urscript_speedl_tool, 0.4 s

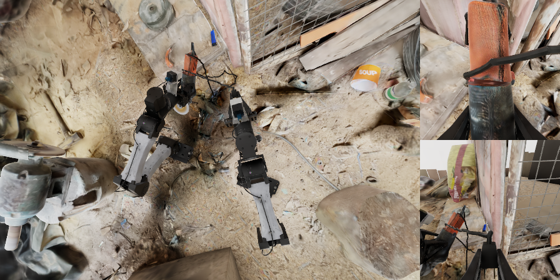R -41 698 152, -23 12 96, 97 0 24, 21. L -250 852 247, 48 50 73, 86 -10 -50, 52. Camera 1091, -18 98 1, 98 18 0

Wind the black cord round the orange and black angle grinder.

speedl(in_tool([-0.104, 0.173, -0.169, -0.58, -0.15, 0.12]), a=5) # right
rq_move(255) # right
speedl(in_tool([-0.006, -0.076, -0.029, 0.01, 0.00, -0.02]), a=5) # left
rq_move(227) # left
